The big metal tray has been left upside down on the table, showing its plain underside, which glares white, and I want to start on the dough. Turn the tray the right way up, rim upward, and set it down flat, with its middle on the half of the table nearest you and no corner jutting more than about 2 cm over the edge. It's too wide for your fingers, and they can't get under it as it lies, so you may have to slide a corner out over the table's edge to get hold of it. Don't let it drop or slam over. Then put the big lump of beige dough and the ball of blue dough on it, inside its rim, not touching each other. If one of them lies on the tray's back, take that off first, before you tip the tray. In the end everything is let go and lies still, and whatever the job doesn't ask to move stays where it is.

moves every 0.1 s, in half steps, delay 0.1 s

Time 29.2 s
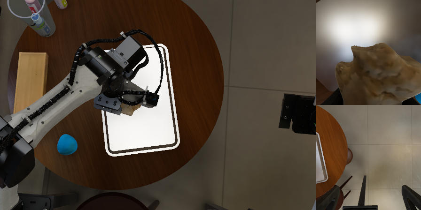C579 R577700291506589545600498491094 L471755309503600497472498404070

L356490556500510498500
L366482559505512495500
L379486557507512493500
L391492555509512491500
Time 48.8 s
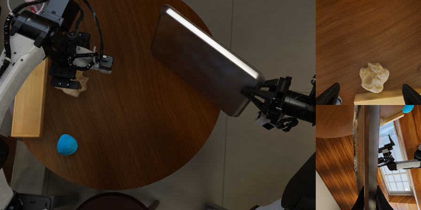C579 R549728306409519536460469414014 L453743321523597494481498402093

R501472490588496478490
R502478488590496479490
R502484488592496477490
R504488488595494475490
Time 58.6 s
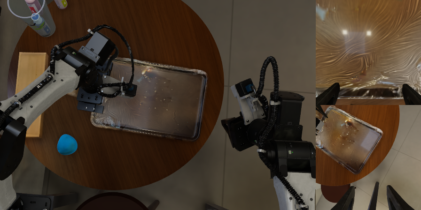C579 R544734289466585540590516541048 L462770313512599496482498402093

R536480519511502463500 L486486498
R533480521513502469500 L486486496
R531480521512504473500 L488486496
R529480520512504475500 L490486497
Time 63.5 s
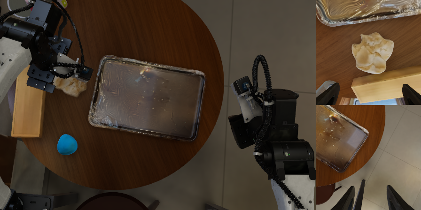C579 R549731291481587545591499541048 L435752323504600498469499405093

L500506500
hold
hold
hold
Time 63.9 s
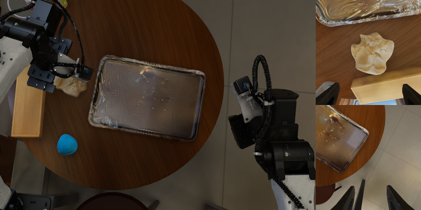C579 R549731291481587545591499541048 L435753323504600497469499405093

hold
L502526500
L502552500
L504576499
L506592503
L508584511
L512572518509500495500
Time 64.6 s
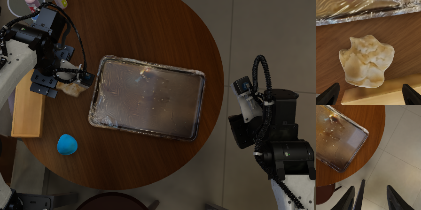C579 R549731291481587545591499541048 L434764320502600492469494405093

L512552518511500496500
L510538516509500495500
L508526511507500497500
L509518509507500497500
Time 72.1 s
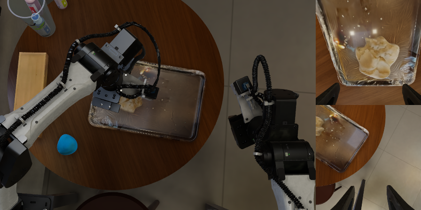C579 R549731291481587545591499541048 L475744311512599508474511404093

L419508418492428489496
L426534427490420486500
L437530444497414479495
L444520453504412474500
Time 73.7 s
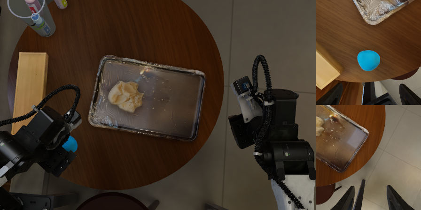C579 R549731291481587545591499541048 L438750273513598513575499434084

L503514510
L503514510
L504512511
L504508511
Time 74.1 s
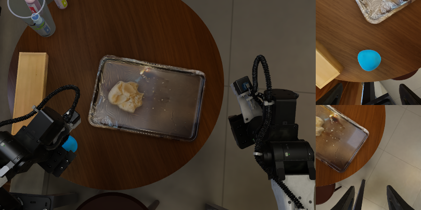C579 R549731291481587545591499541048 L438751273513598513576499435084

L504506511
L503504507
L501502504
hold
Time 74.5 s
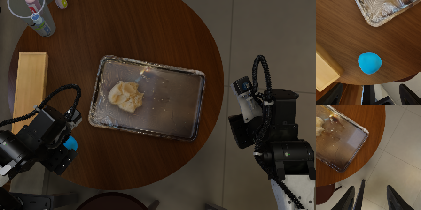C579 R549731291481587545591499541048 L438752274513598514576499435084

hold
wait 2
L502526502
L503550508
L505570509
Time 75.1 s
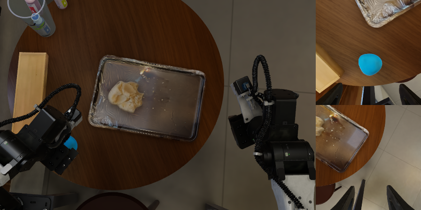C579 R549731291481587545591499541048 L438754275513598514577499436084

L510572514
L516560518507502495500
L517552521507502493500
L517534519507502493500
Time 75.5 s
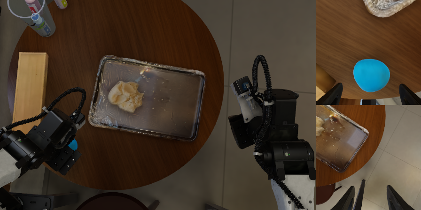C579 R549731291481587545591499541048 L438767274510599511577499436084

L516522516507502493500
L514510512507502495500
L511504508505502495500
L507500505503502496494
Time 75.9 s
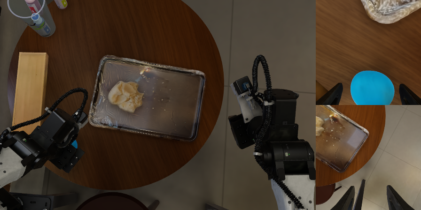C579 R549731291481587545591499541048 L439770276512598514577499436084

L504500501500502498494
L502500498500502500489
L502500498500502500489
L502500498500502500489
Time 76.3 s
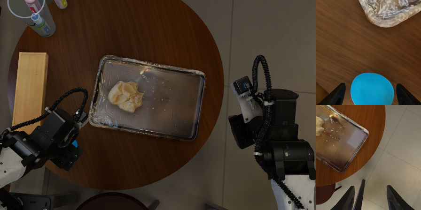C579 R549731291481587545591499541048 L439770277513598515577499436073

L502500498500502500489
L502500498500502500489
L502500498500502500489
L502500498500502500489
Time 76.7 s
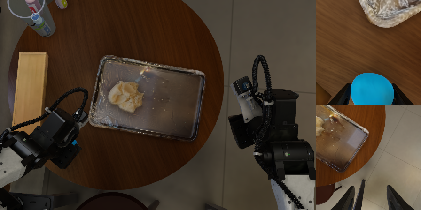C579 R549731291481587545591499541048 L439770277513598515577499436057

L500500498500502500489
L500500500500502500489
L500500500500502500489
L500500500500502500489
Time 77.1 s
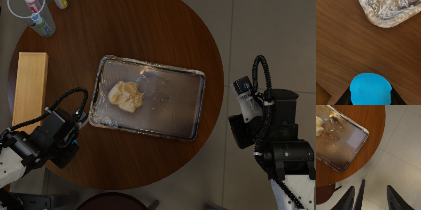C579 R549731291481587545591499541048 L439770277513598515577499436045

L500500500500502500489
L500500498500500500494
L500500498500500500494
L500500500500500500494
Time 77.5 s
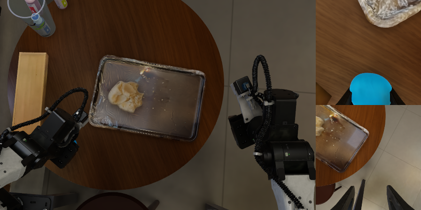C579 R549731291481587545591499541048 L439770277513598515577499436044

L500500500500500500504
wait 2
L500468500
L500436500
L519404507
L538382516
L573412525
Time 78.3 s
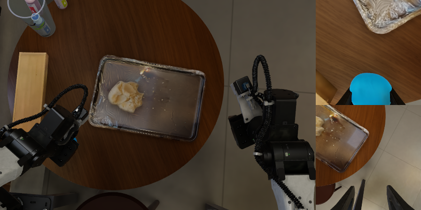C579 R549731291481587545591499541048 L442762279515598516576499435044

L597450528493496503500
L612486534491494509500
L619492542493490507500
L626484551500490502500
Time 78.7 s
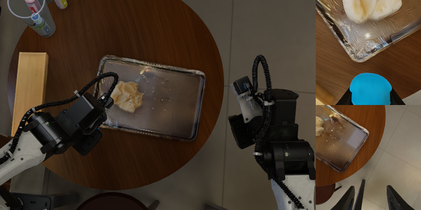C579 R549731291481587545591499541048 L459755285515598514574499433044

L627480555502490500500
L626482553502490502500
L624486550499490504500
L622488548499492506500
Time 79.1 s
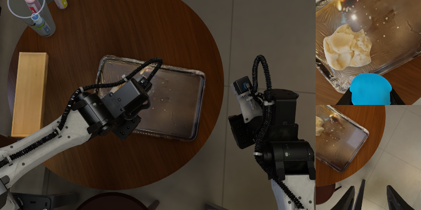C579 R549731291481587545591499541048 L483754294516597515574498433044

L619490546497492506500
L605500540497492508500
L592512532497492510500
L553538514494494511500
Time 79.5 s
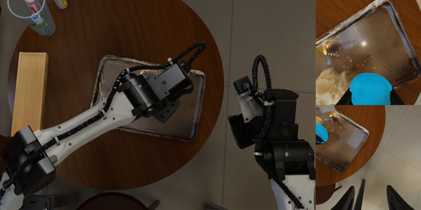C579 R549731291481587545591499541048 L506754304519597517575497434044

L522560501494494513500
L493568491494494513500
L495564495499494508500
L493552495499496506500
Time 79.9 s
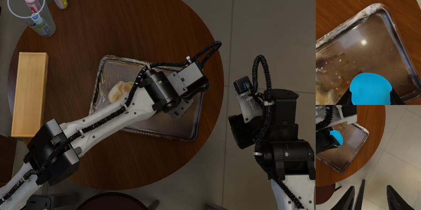C579 R549731291481587545591499541048 L511762305514598514575498434044

L502540500
L509520505
L509514505
L506512503502496500514
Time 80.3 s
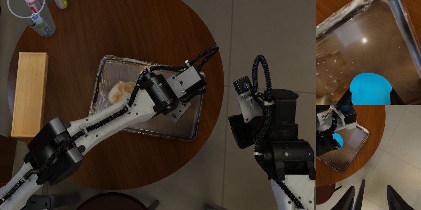C579 R549731291481587545591499541048 L510767305513598513576499435044

L504514501
L502514500
L502514500501496504491
L500514498501496504494
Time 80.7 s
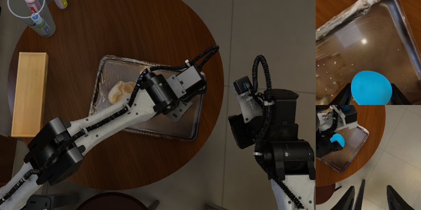C579 R549731291481587545591499541048 L510767305514598514576499435055

L500510498500498502494
L500506498
L500506498
L500506498
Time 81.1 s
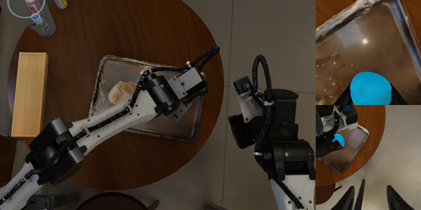C579 R549731291481587545591499541048 L510768305513598515577500436049

L500504498
L500504498
L500502498500500502514
L498502498500500502514
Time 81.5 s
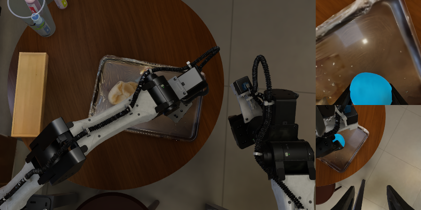C579 R549731291481587545591499541048 L510769305512598515577500436054

L500496498500500500509
L502484500
L502484500
L502484500
L502486500500500498517
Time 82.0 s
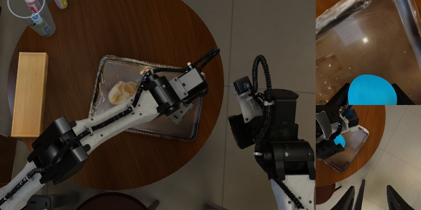C579 R549731291481587545591499541048 L510770305511598514577500436062

L502486502500500498517
L502486502503500496509
L502486502
L502488502
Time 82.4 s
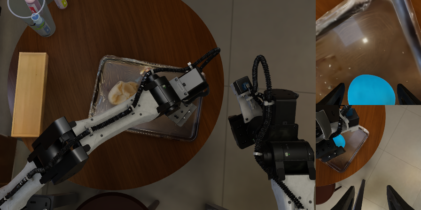C579 R549731291481587545591499541048 L511770305512598514577500436078

L498490500
L498490500
L498490500
L498490500
L498494500
hold
L496504499
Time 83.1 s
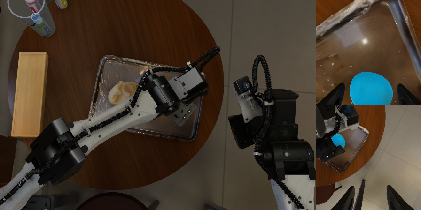C579 R549731291481587545591499541048 L511768305513598515577500436078

L498506500
hold
hold
hold
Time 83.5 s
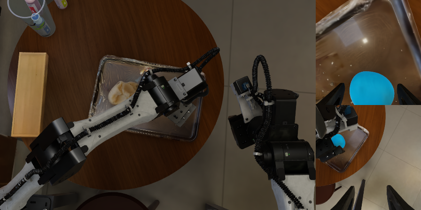C579 R549731291481587545591499541048 L510769305512598515577500436078

L502448502503500496500
L504396503505500493500
L490322503511500483500
L470266498518500474500
L415312490517498480500
L375384486514498490500
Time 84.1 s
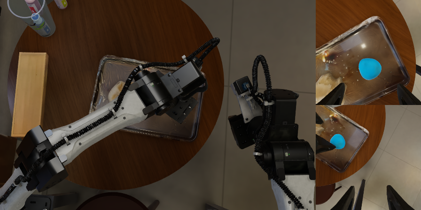C579 R549731291481587545591499541048 L510744305522595521577496436078

L344464489508496501500
L348502504508496501500
L361496512513498496500
L369476511518500490500
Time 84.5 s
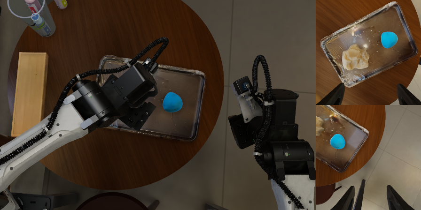C579 R549731291481587545591499541048 L483734299521595524579498439078

L375458510522502487500
L376458508520504487500
L374470506515504492500
L374478504511506494500
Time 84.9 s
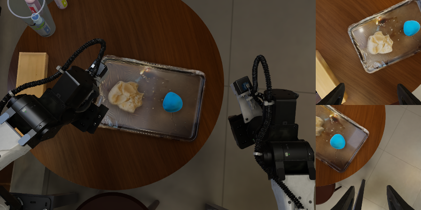C579 R549731291481587545591499541048 L455727299524591535582501443078

L381486501507508497500
L384494493500512498500
L411500489496514499500
L434506484492516499500
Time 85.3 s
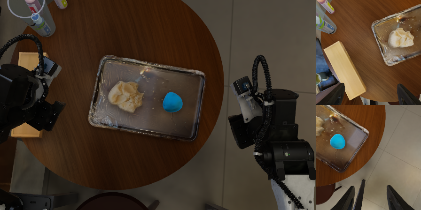C579 R549731291481587545591499541048 L433723300523588542585503448078

L468510485490518497500
L484512486490516497500
L500512488492514497500
L506510489492512497500
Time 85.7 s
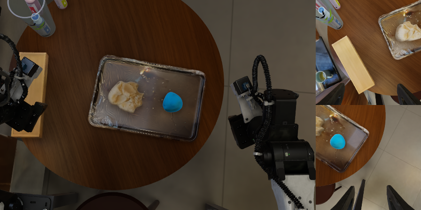C579 R549731291481587545591499541048 L428723299524588540583502444078

L505508493495508495500
L505508495495506495500
L505508495495506495500
L505508495495506495500
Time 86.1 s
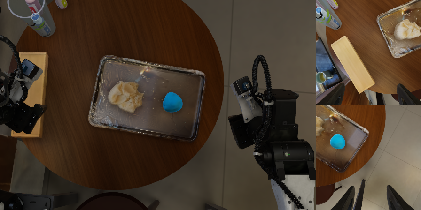C579 R549731291481587545591499541048 L428723299525588539582502443078

L505508497494504497500
L505508497494502497500
L502506498
L502506500
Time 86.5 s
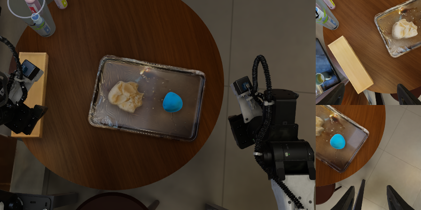C579 R549731291481587545591499541048 L428723298528588538581500441078

L500506502
L500504502
hold
hold
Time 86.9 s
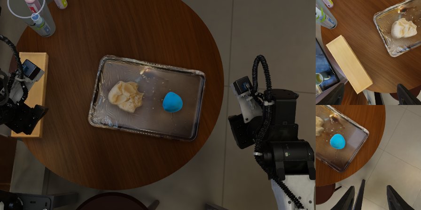C579 R549731291481587545591499541048 L428724298528589536581499441078

hold
hold
hold
hold
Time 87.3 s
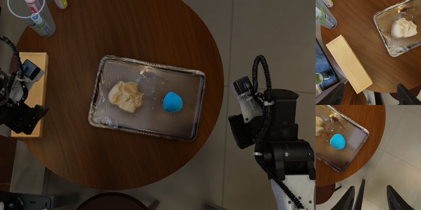C579 R549731291481587545591499541048 L428724298528589536581499441078

hold
hold
hold
hold
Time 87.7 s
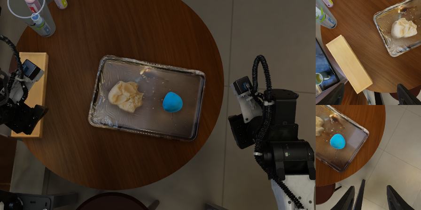C579 R549731291481587545591499541048 L428724298528589536581499441078

hold
hold
hold
